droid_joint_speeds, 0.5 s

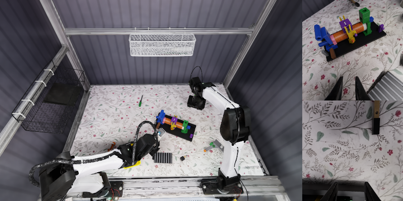R joints 12 117 100 -60 9 33, 440 -232 104, 23 -10 -97, -37 -93 1, 45. L joints -61 70 32 3 -17 2, 217 23 121, 64 -52 -56, -72 -66 -20, 21. Camera -123 62 872, 63 -1 -78, -2 -100 0

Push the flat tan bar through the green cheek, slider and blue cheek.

[-0.24, 0.21, 0.17, 0.03, -0.07, -0.26, 0.54, 0.11, -0.33, 0.01, -0.31, 0.15, -0.16, 0.78]
